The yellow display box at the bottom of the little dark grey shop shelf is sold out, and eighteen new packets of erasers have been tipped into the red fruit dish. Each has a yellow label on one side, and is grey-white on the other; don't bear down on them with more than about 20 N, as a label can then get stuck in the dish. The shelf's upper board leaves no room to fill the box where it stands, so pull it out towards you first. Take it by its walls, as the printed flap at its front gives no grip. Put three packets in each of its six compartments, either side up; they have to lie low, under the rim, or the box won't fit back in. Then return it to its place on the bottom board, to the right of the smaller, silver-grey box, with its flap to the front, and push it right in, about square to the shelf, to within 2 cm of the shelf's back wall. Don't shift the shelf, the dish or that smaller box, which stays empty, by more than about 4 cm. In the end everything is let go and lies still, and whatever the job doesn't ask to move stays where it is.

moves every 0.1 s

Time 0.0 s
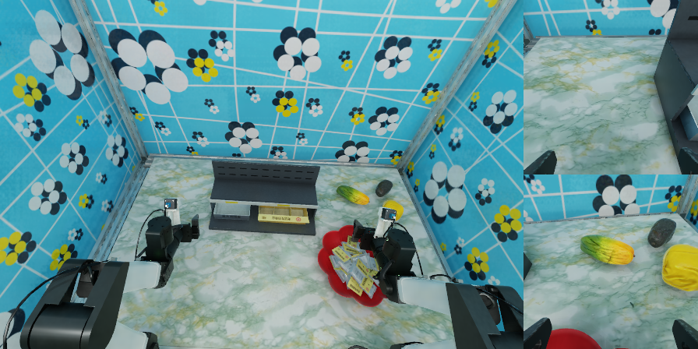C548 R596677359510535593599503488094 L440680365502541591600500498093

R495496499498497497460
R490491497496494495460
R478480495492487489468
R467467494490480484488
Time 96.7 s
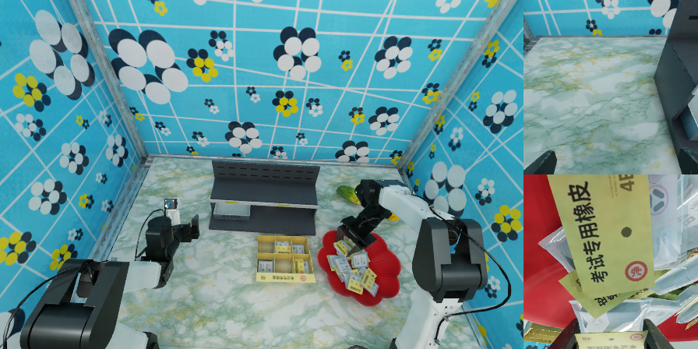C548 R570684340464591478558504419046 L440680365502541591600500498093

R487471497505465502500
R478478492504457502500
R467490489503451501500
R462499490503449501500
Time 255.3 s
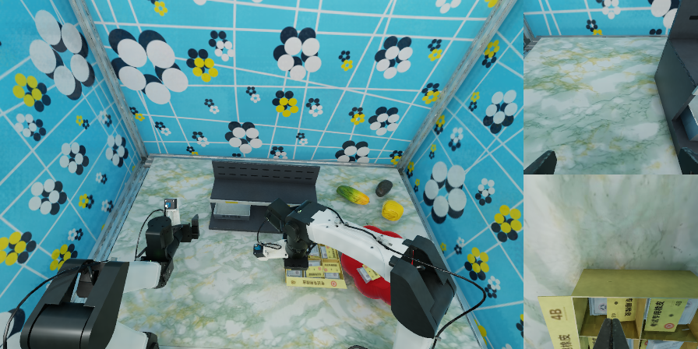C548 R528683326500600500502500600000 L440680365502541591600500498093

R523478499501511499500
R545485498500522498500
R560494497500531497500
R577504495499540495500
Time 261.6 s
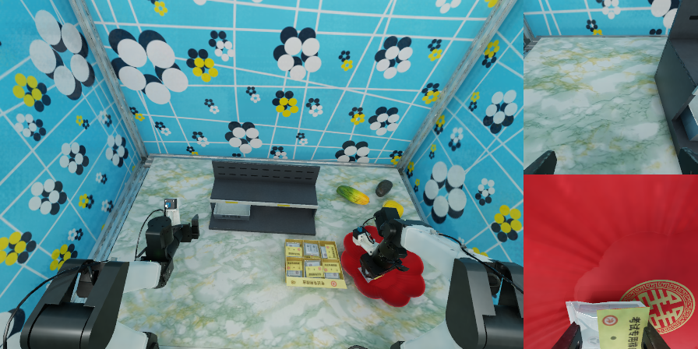C548 R592695325499600498592502539042 L440680365502541591600500498093

R492450502501483499500
R480450499500475499500
R471458494498471499500
R452476489496466498500
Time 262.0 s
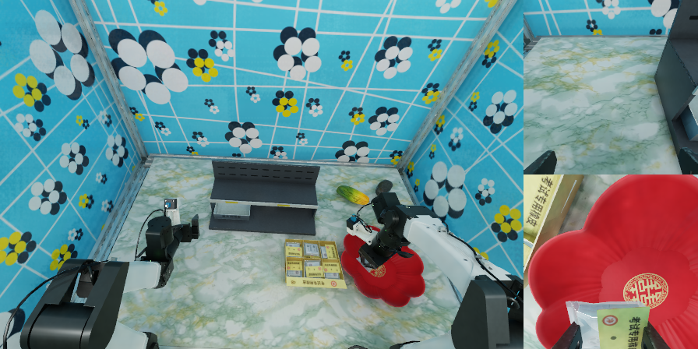C548 R585681328499600502580499560042 L440680365502541591600500498093

R440488488495463498500
R428495490497461498500
R425499495498461498500
R426502498498462497500
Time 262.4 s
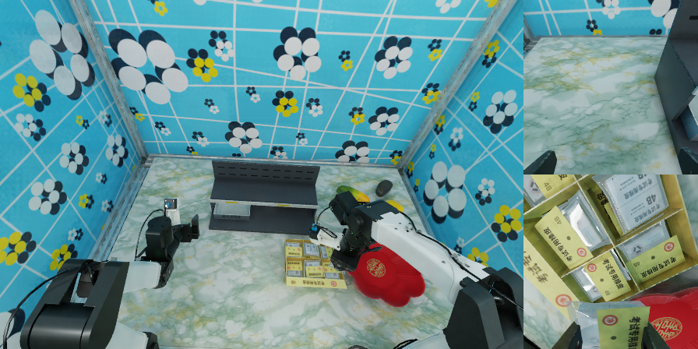C548 R560678325499600500547501588042 L440680365502541591600500498093

R429503499499464497500
R440504500500469497500
R450505500500474497500
R464509501500481497500
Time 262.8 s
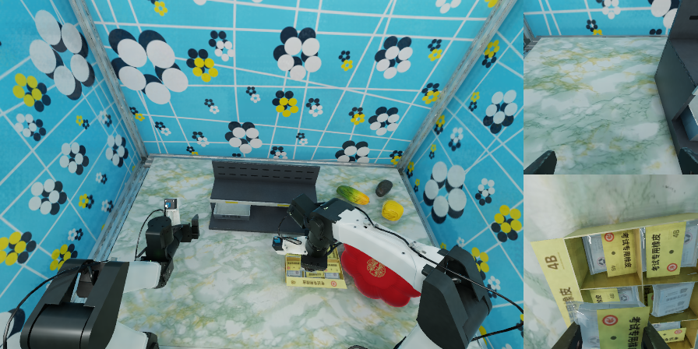C548 R539679325499600499515501599042 L440680365502541591600500498093

R472511502500486497500
R482514502500491497500
R485515504501494498500
R490512505502497498500
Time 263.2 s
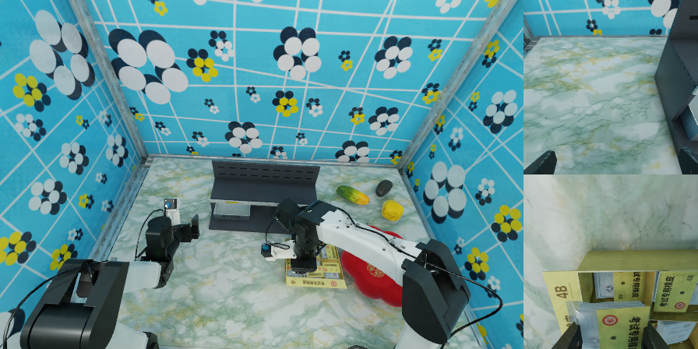C548 R533683324500600498506502600042 L440680365502541591600500498093

R493508505502498499500
R496505505
R498504504
R498504504
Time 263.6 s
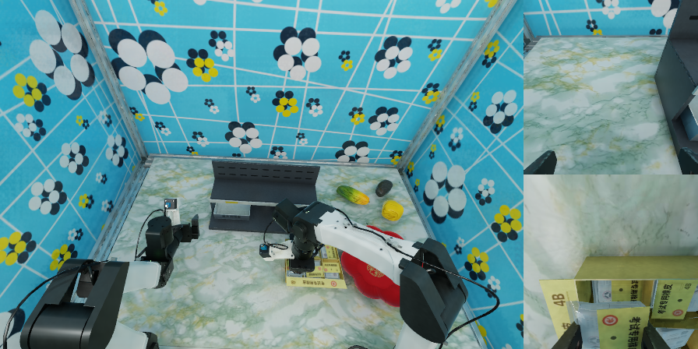C548 R533683324500600499505501600042 L440680365502541591600500498093

R499504503
R499504503
R498502503
R498500502
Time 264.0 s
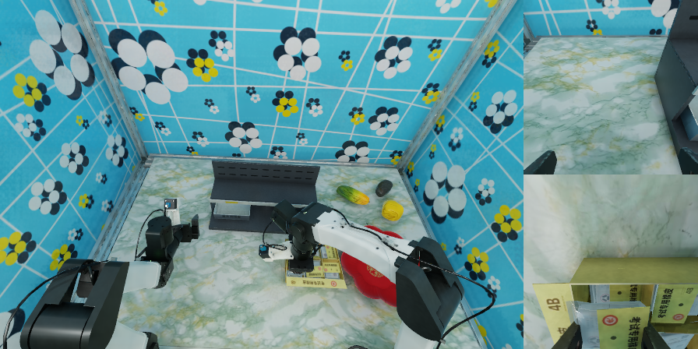C548 R532685325501600499505501600042 L440680365502541591600500498093

R499499502
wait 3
R500502499
R500505499
R500505499
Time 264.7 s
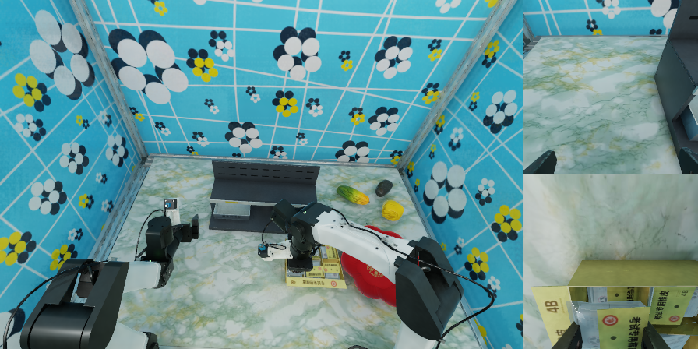C548 R532684326501600500504500600042 L440680365502541591600500498093

R501505498
R502505497499500499514
R503505496499500499511
R503505496499500498506
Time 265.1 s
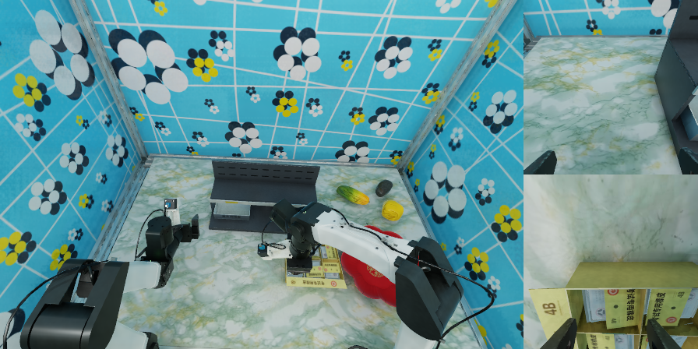C548 R531684326500600500504500600054 L440680365502541591600500498093

R503505496
R503505496
R504505496
R503504497
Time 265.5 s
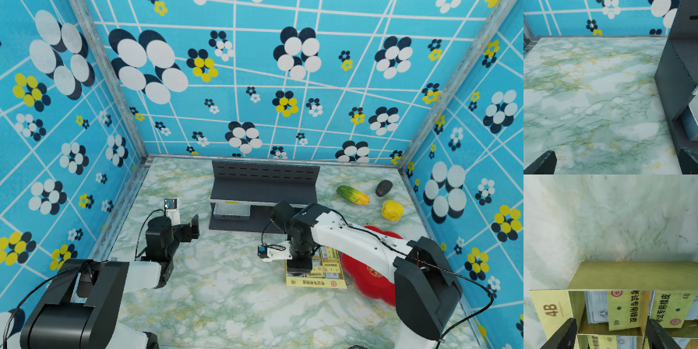C548 R532685325501600500504500600054 L440680365502541591600500498093

R502502498
hold
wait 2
R501493500499500501495
R502487501499500502495
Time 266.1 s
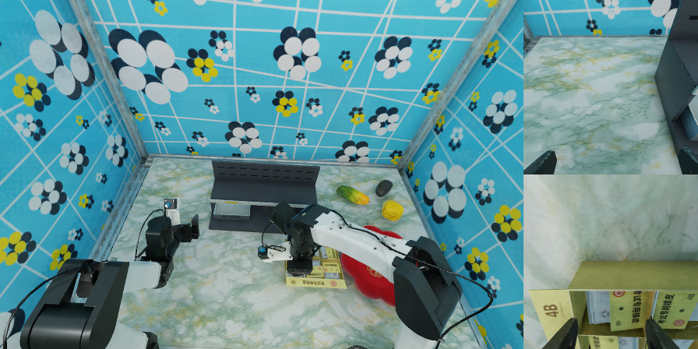C548 R532686325502600499504501600051 L440680365502541591600500498093

R511485506500500507494
R518484512501500512494
R527484517501499519494
R530485520502498523494
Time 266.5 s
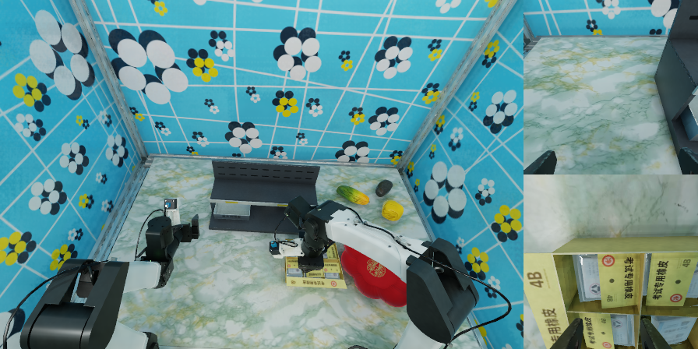C548 R541685327495600498507503600043 L440680365502541591600500498093

R522488519503496523494
R513492517503494522494
R501497511504493517494
R494500507504494513494
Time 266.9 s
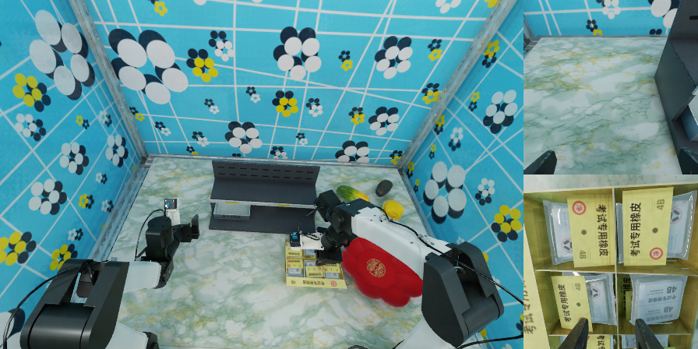C548 R549686331481598497506504600035 L440680365502541591600500498093

R491496505504495510494
R491492505504497508494
R493490505503498507494
R494490503503499506494
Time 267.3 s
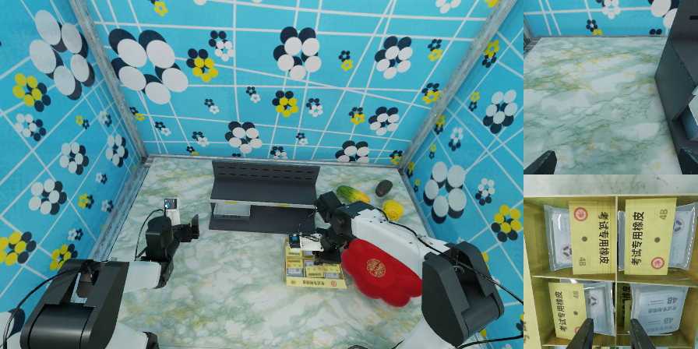C548 R548687331478598498503503600027 L440680365502541591600500498093

R495490503502499506494
R495491502502499505494
R496491502502499505494
R498492502502500503494
